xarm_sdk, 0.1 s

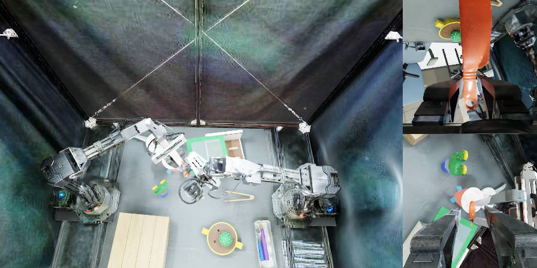R 49 28 341, 9 59 -80, 57 63 53, 29. L 83 46 299, -57 -62 -53, 55 -78 31, 20. Camera -210 -10 1220, 43 -1 -90, 2 -100 2
right.set_servo_cartesian([48.5, 28.4, 341.4, 146.4, -16.0, 148.5])
right.set_gripper_position(373)
left.set_servo_cartesian([83.4, 46.1, 299.3, 149.7, 51.8, 10.6])
left.set_gripper_position(253)

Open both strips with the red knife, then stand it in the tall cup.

right.set_servo_cartesian([54.6, 30.6, 333.8, 146.5, -15.6, 148.2])
right.set_gripper_position(388)
left.set_servo_cartesian([83.4, 46.1, 299.1, 149.6, 51.8, 10.5])
left.set_gripper_position(0)
